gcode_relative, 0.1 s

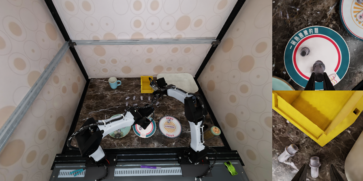R 502 -113 54, 46 19 -87, 59 -79 15, 37. L 219 8 99, 25 -28 -93, -71 -70 2, 14. Camera -107 76 877, 62 -1 -78, -2 -100 0

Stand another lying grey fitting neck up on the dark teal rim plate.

T1 G91 G1 X0.0 Y0.0 Z0.0 A0.0 B0.0 C0.0 S37.8
T2 G91 G1 X0.5 Y0.0 Z-1.6 A0.3 B0.1 C0.1 S7.4
